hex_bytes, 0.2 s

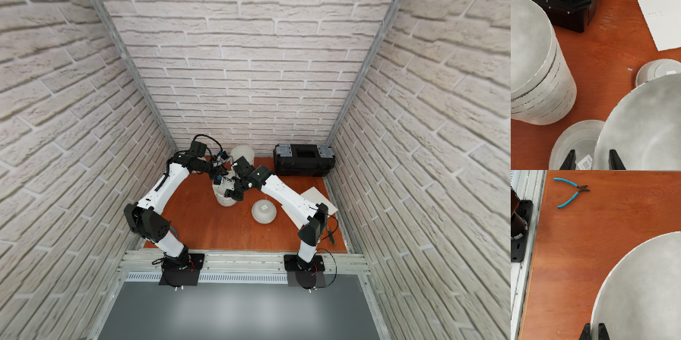R -130 602 345, -69 72 0, -2 -1 100, 5. L -152 604 490, 67 68 31, 39 3 -92, 22. Camera 877, 1 77 64, 100 -1 0

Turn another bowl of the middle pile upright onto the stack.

7F17FF8128097FD818FFF7F8804808800800800FFF
